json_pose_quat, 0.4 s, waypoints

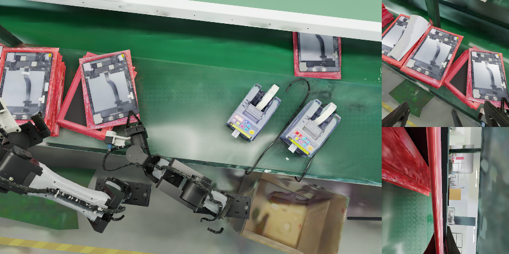R 281 178 107, 91 40 -11, 11 2 99, 8. L 172 406 384, 62 35 -71, 50 -87 0, 93. Camera 74 -61 1219, 17 2 -99, 12 -99 0
{"right": {"position": [0.281, 0.178, 0.107], "rotation": [0.356, 0.416, 0.619, 0.563], "gripper": 0.008}, "left": {"position": [0.172, 0.406, 0.384], "rotation": [0.097, -0.892, -0.238, -0.371], "gripper": 0.093}}

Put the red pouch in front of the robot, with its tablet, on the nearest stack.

{"right": {"position": [0.278, 0.175, 0.089], "rotation": [0.353, 0.412, 0.622, 0.564], "gripper": 0.000}, "left": {"position": [0.172, 0.405, 0.384], "rotation": [0.101, -0.890, -0.241, -0.373]}}
